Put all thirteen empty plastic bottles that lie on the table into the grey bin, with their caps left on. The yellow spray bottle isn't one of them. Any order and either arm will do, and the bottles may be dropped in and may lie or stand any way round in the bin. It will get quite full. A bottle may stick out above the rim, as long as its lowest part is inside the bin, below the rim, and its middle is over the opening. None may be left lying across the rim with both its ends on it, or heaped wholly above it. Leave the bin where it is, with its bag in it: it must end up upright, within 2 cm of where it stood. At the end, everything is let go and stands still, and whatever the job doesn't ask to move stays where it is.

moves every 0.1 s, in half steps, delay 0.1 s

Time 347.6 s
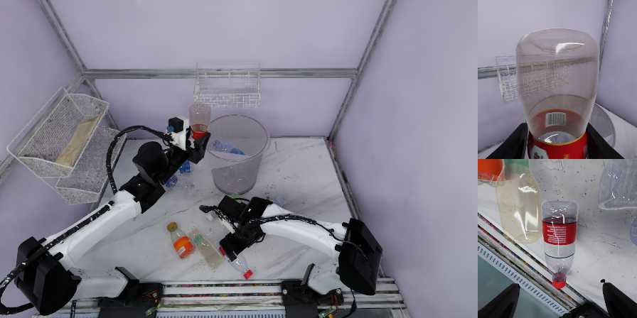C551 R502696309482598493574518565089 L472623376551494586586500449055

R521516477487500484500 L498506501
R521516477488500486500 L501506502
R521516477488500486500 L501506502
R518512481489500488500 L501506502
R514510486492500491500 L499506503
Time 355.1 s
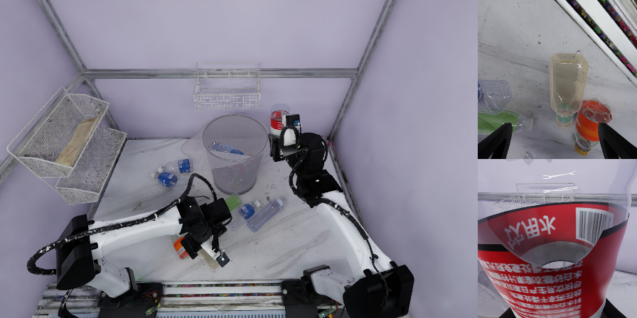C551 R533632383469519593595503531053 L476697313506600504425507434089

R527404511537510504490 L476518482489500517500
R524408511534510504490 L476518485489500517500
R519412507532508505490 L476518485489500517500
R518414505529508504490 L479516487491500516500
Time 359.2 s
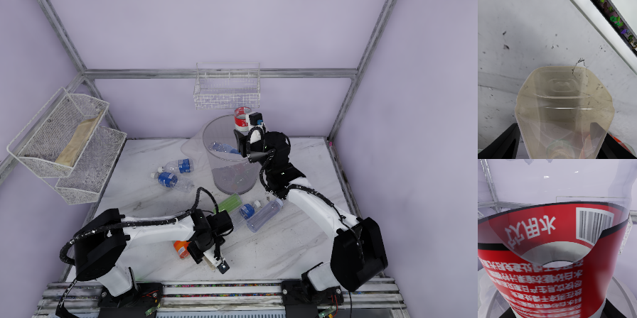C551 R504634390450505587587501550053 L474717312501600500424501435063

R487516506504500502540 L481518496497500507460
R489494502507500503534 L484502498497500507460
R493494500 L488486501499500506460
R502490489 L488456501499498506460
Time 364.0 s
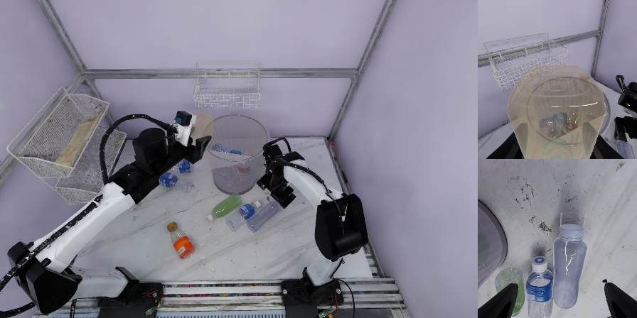C551 R536696358497600509569509428093 L473623374552517584584507446054

R511516476478508496500 L492418506520494472490
R511512476481506496500 L492422503520496479490
R511510476482504495500 L493424500521496481490
R511510476482504495500 L493426500519496482490
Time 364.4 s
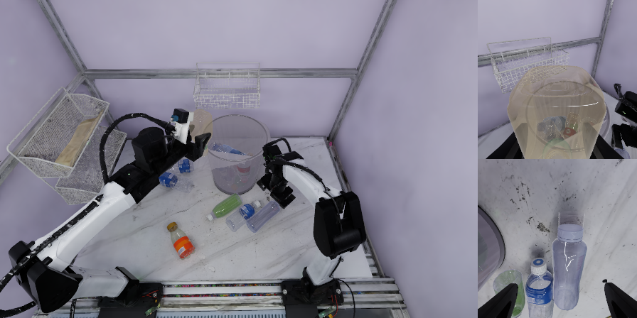C551 R536697358497600507567507427093 L473622375552514584585502447054

R511510476482504495500 L493426500519496482490
R510508479485502496500 L493432500519496485490
R508504480488502496500 L496448501517498489490
R504500485492500498500 L496468501512498492490
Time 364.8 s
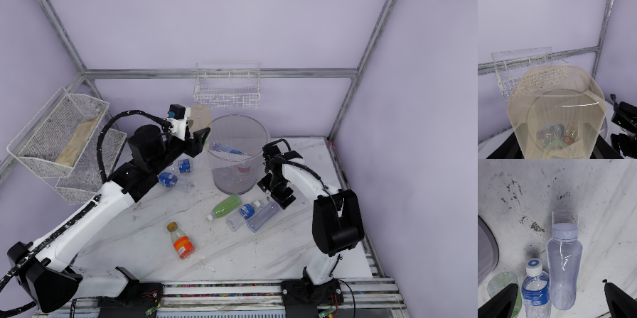C551 R537698357498600502567503425093 L473616375552507585585501448054

R502500492 L497484499505498497490
L497494499
hold
hold
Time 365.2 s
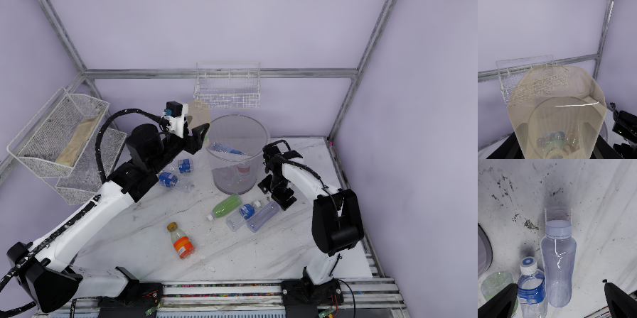C551 R537698355499600499566500425093 L472612376551503586586500449054

hold
R503528501 L514506510
R504554499499500498500 L526510521497504502490
R506580498 L546518537493506504490
R508592497 L560530547492508506490
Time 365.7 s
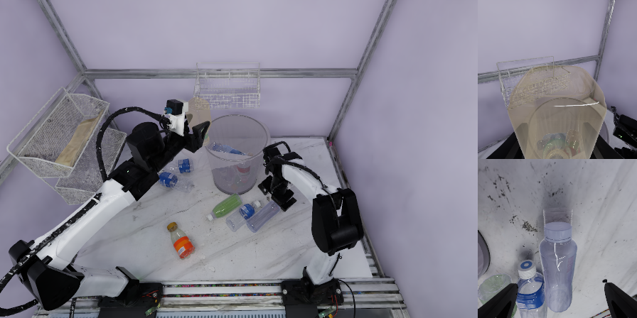C551 R538702355499600498566499425093 L473611378551502586586500449054

R504588502502500499500 L568540548490508507490
R502584506 L570546544488508508490
R498568508 L569548538489508509490
R498554508506500501500 L565550536491508508490
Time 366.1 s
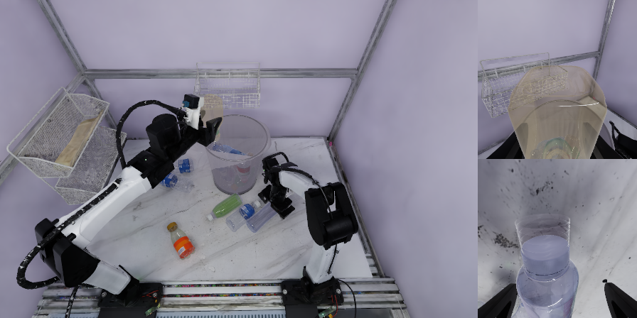C551 R539716353500600495566496425093 L482615386553506585585500447054

R498532508506500501500 L558564529491508508490
R498522508 L551576526491508508490
R501514502 L538584518494506506490
R502514496 L527588508498504504490
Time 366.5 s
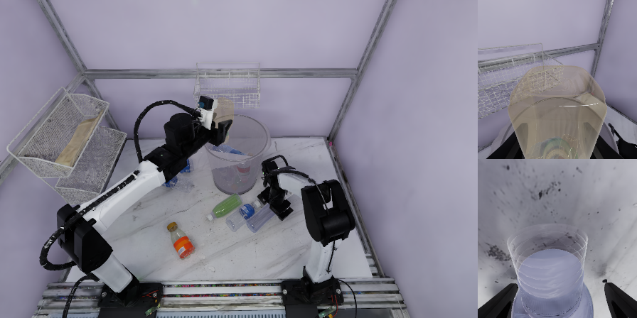C551 R538720355499600497566498424093 L489623391555511583583500445054

R503512493500500500460 L519588499
R504510492500500500460 L516584494
R503508493500500500460 L514556496499504503540
R504506495500500500460 L514534496501504502540
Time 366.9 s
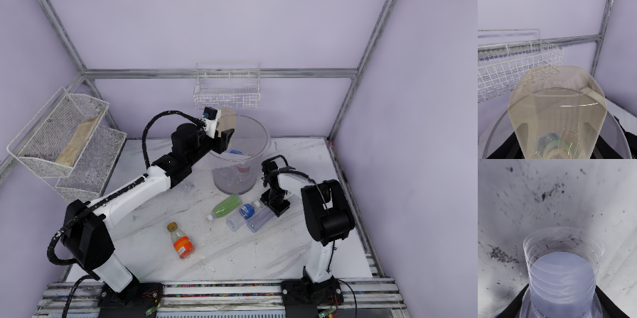C551 R538720355499600498565499424056 L490634392555512583583500445056

R502488499502500499460 L512518492501504502534
R499472503503500501460 L511522491
R499444503503500501460 L503518479496504505500
R499416503 L492508467494504506500
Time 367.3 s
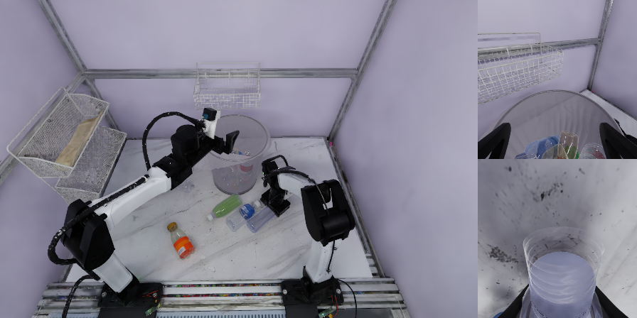C551 R538720355499600497565498424055 L491633392555509583583500445093

R502396503518498505490 L477506458493504514491
R505388497530496509490 L460502450491506523491
R507390496535492510490 L446514452490508535495
R506400501537490509490 L437536456485512546500
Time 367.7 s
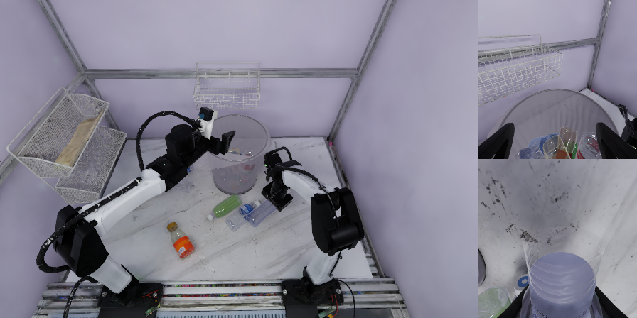C551 R538706356496600507565508425055 L487629388555510583583502444084

R500412514536486507490 L430562463480514557500
R498418526536486507490 L431576464477518563500
R496414534539484505490 L431578462476520564500
R492406546544482504490 L432574459477524563500
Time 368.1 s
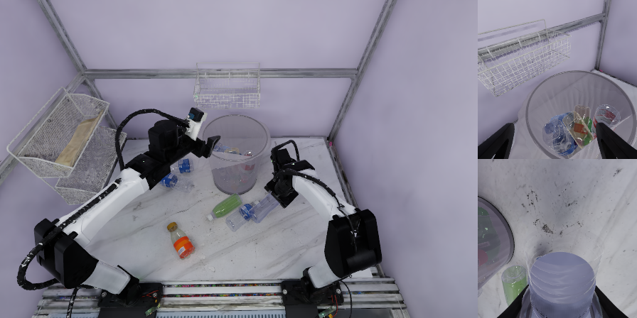C551 R539693357491597521568521430055 L475632386552527581580517443084

R491392554548480504490 L433578458479526562500
R489384560550480503490 L435584459478526560500
R493382558552480502490 L440590461478528560500
R495382554552480499490 L442592464477530559500
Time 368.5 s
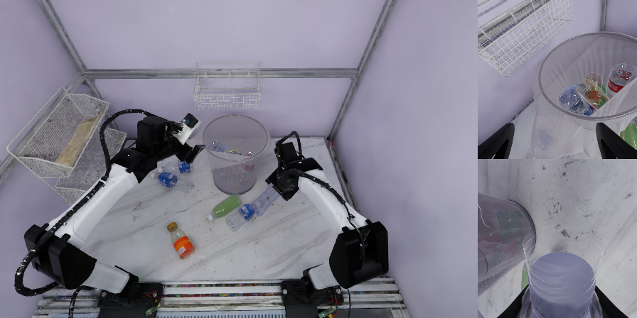C551 R538682362487593535573533440055 L463641384547547575569533436084

R500380550553480496490 L447596468476532557500
R502374549556478494490 L451604473473534557500
R503370548560478493490 L454618478469536554500
R505366547562478492490 L456624477466536554500
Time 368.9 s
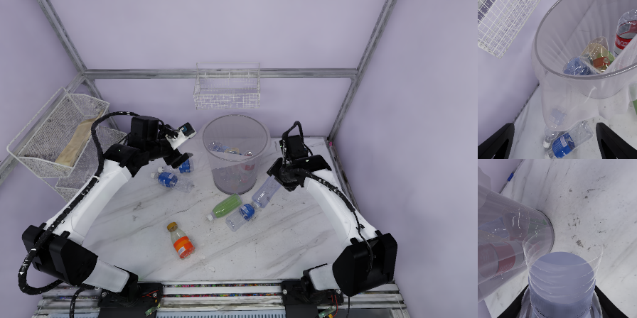C551 R538670366484586549578541453055 L453649383540562568553545428084

R504362545564478488490 L455622475467538551500
R502358547566478487490 L456616474469538547500
R501354545569478485490 L456612474468538543500
R503352544571478484490 L457612476467538541500
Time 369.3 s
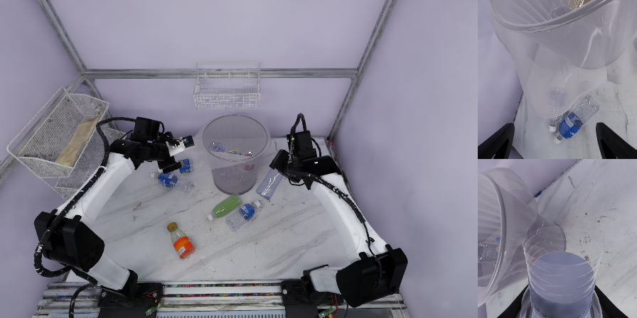C551 R539657370481575563584545471055 L445663383532576556531547418084

R503346544572478481490 L460612476466538539500
R503340544575480479490 L460614476465536538500
R501336540577480478490 L462614475466534535500
R501334538577482478490 L463610474464534533500
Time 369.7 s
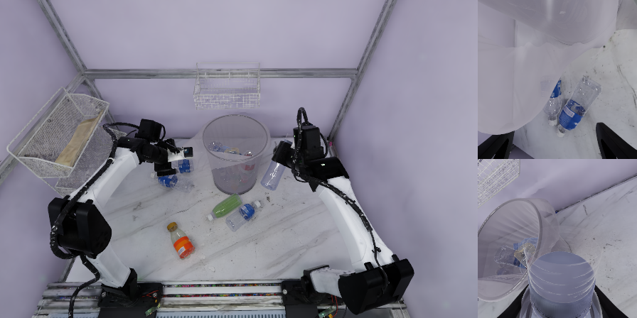C551 R539645375479561576590542490055 L439676385525586544511543410084

R502358528564488484490 L474584472471526524500
R499354527564488484490 L477574469472524523500
R498350526567488482490 L479570468472524523500
R496338527573486480490 L482566469471526524500
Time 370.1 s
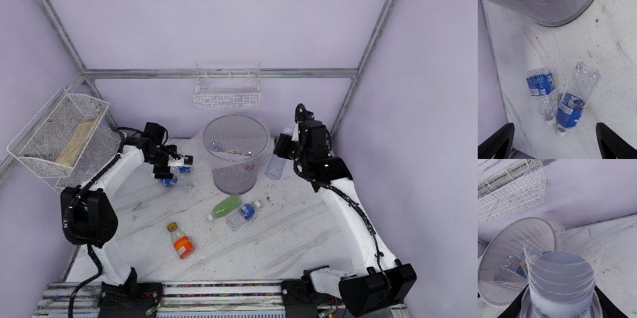C551 R539635379478548585594533505055 L435685386518592536496537407084

R499356520563490487490 L487558466472520519500
R497354517562490485490 L488552460471520517500
R497376509552494492490 L493540457474516512500
R492372510555492489490 L494540458474516512500
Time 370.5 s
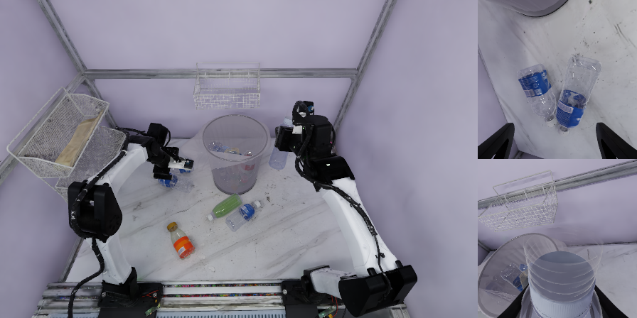C551 R539626382477535591596523515055 L433689387513594531485533407084

R493374512554492488490 L494546458473516513500
R492380510551492490490 L494546458473516513500
R492382510551494490490 L497546459472516512500
R493388507548494492490 L497544456472514512500
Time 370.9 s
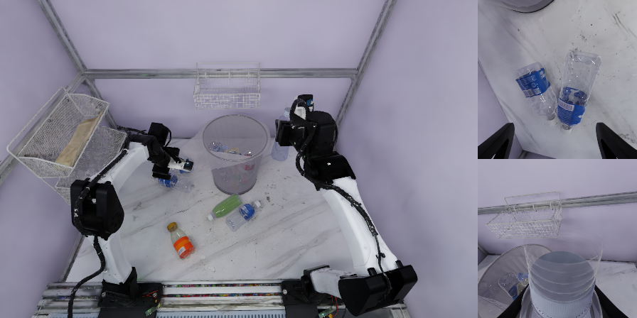C551 R538618384476525594597514521055 L432691387511595529479531407084

R493394504545494492490 L497542456473514511500
R494398502543496496490 L497542456473512511500
R496400501543496496490 L499544455472512509500
R497402499543496496490 L497546456472514509500
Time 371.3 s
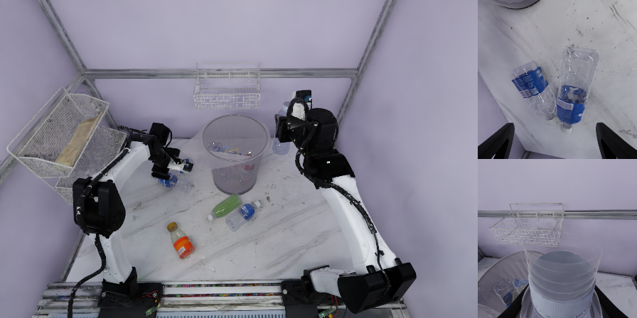C551 R537614386475519595597507524055 L431692387508596527475529407084

R496408498538496496490 L499546455472512509500
R498416497535498498490 L499546455472512509500
R498420494532498501490 L500546457474512508500
R500422493531498503490 L500542457476510507500
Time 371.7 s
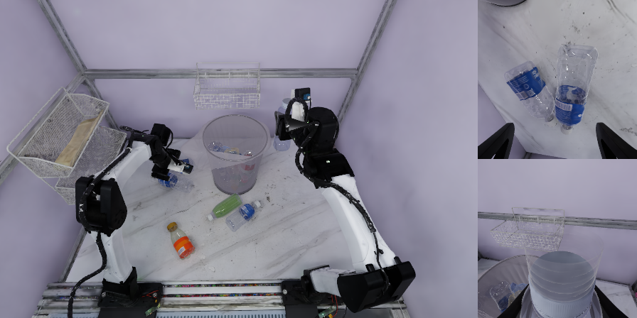C551 R537612387474515596597502526055 L431694387506597525472526408084

R499424491529498504490 L502540456474508505500
R499426491528498506490 L502536456476508504500
R499432491525500505490 L503536455476506504500
R499440491522500504490 L503536455476506504500
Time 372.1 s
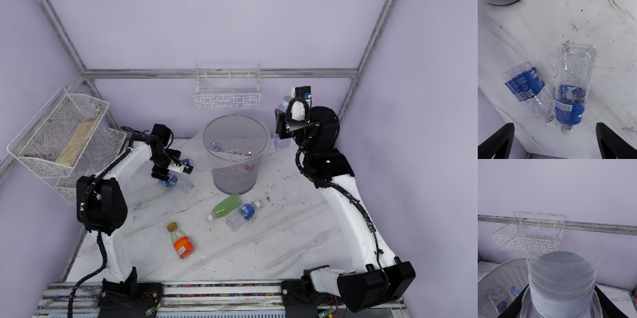C551 R537609387474511596597501526055 L431695387506597525470525408084

R500456493517500503490 L503536455476506504500
R500472493511500502490 L503534457476506504500
R500484493 L502528463481504503500
R500490493 L500520471487502502500
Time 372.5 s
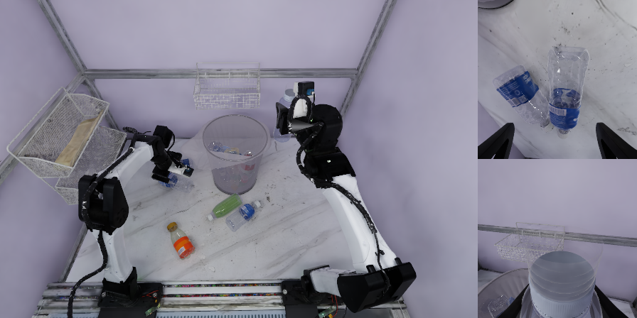C551 R537603387474503596596500526055 L431697385505598519468520407084

R502496496 L498510482491500501500
L499502491
R501506502
R498506501 L501496504
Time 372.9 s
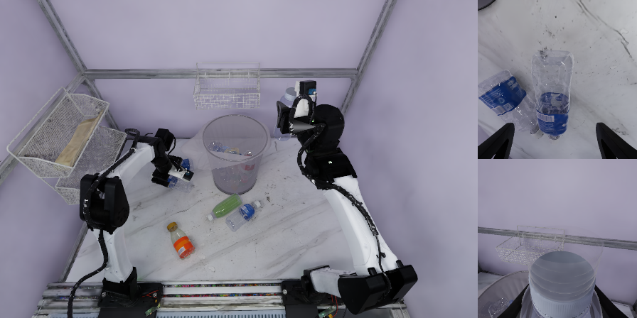C551 R537601386474501596596500526055 L431699381504599514467514407084

R498506501 L501496504
R498506501 L502496506
R501506502 L502496506
R501506502 L502496506
R501506502 L501496504
R498506501 L501496504
R498506501 L501498504
R498506501 L501498504
R501506502
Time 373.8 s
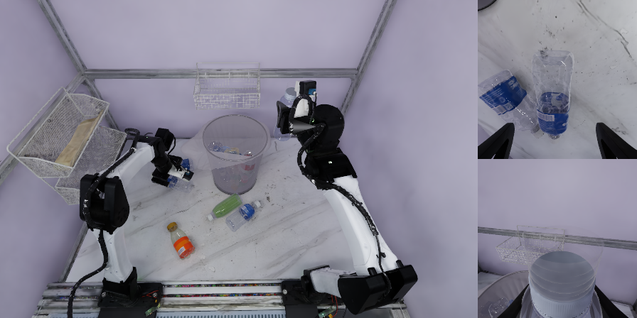C551 R537602386474501596596500526055 L431699382504599514467515407084

R501504502
R501504502
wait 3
R487502516500498500490 L500526507
R474500529500494500490 L502550513500502500500
R458500549502492499490 L502574518
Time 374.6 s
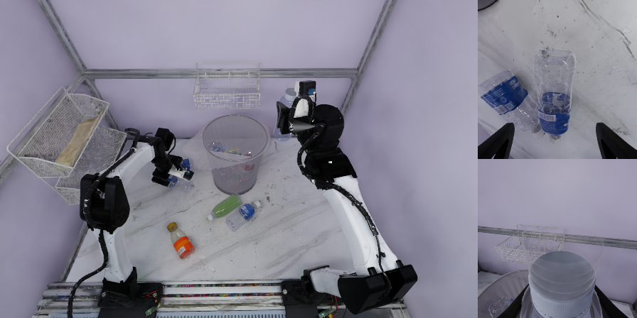C551 R537602386474502596596500526055 L431700383504599515467515407084

R444502561503490498490 L500592514496502501500
R436502562505490497490 L501592512
R435496560508490497490 L501588509
R435490558512490499490 L502568506
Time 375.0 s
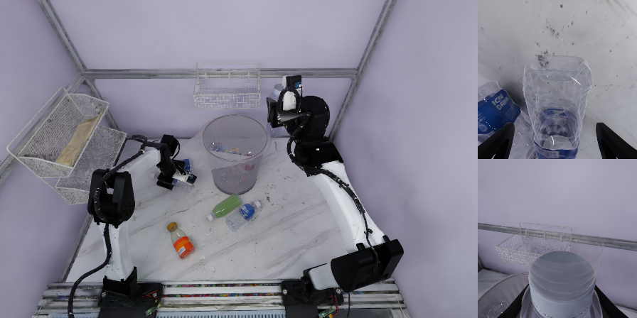C551 R529605396469505595595500531055 L432713385504599512467513406084

R437490557513490498490 L502552506
R436494555513490498490 L501532504
R433498554512490499490 L498522501
R431500551512490499490 L497516495
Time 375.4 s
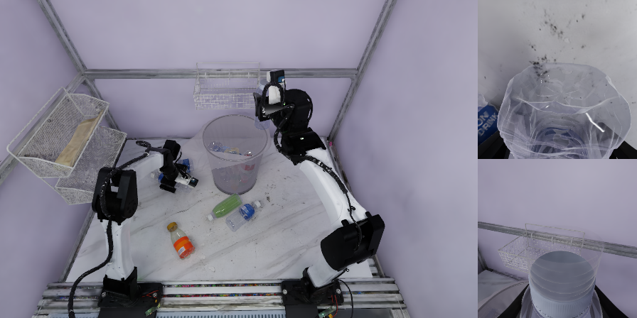C551 R519607405464504593593498536055 L432720387505599514467515407084

R430504549512490499490 L496516491
R430510547512490499490 L497516488494502502460
R431514544513490501490 L496516486494502502460
R439528538513492501490 L497512488494502502460
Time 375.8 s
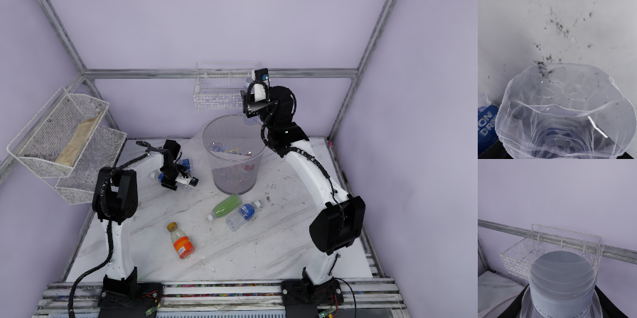C551 R509610413460502591591496540055 L432720388505599515467516407062

R446538534513492501490 L495508489496502501460
R462552523510494501490 L497490492497502499460
R475568517508496502490 L497474495498502501460
R484586508 L497446492
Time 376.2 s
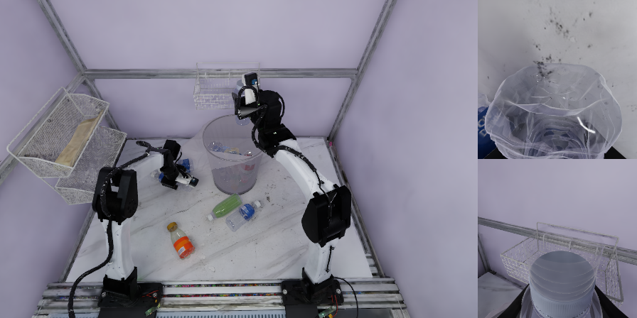C551 R502617418457500590590495543055 L432720387505599515467516407057

R488588503 L497418492
R490572499507498503490 L499398488505498497490
R491554494509498503490 L502384482508494494490
R492524496509498503539 L505374475515488490490
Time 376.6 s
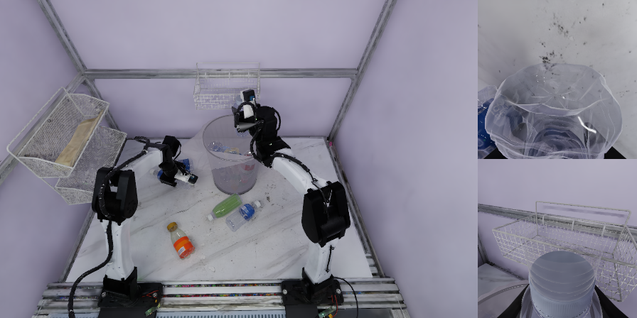C551 R502632418457502590590495543055 L432714387504599513467514407057

R492508496509498503539 L510368479519484485490
R491494494509498503533 L517372479521478481490
R493498493506498501500 L519380475521476477490
R500496478 L523388473518472473490
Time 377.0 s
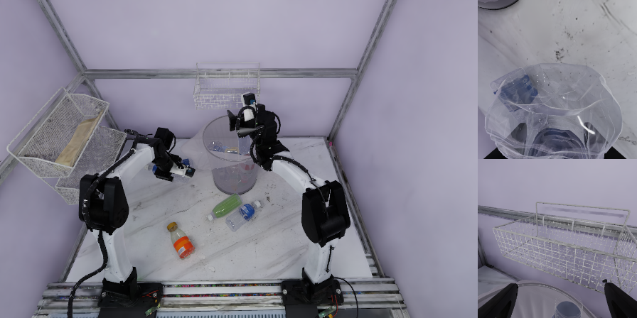C551 R502633418457498590590495543093 L433697385508597523474524406057

R507488464 L525394469519472471490
R506486436499496488482 L528396470521470470490
R502474412501492480482 L529396471523468466490
R495480398501490468490 L532390479526468463490
